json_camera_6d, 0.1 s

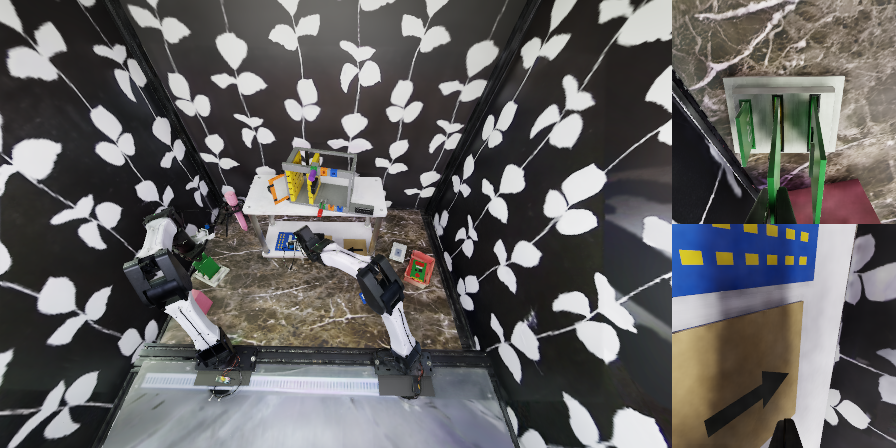R -80 77 976, -1 -14 99, 2 -99 -14, 0. L -554 139 896, -1 62 79, 91 34 -25, 3. Camera 908, 2 -64 -77
{"right": {"position": [-0.080, 0.077, 0.976], "rotation": [-1.000, -0.016, -0.012, 0.017, -0.990, -0.138], "gripper": 0.000}, "left": {"position": [-0.554, 0.139, 0.896], "rotation": [0.421, -0.710, 0.565, 0.907, 0.337, -0.252], "gripper": 0.003}}

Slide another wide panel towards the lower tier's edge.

{"right": {"position": [-0.079, 0.053, 1.003], "rotation": [-0.999, 0.013, -0.029, -0.010, -0.995, -0.098], "gripper": 0.000}, "left": {"position": [-0.554, 0.147, 0.904], "rotation": [0.421, -0.710, 0.565, 0.907, 0.338, -0.251], "gripper": 0.000}}
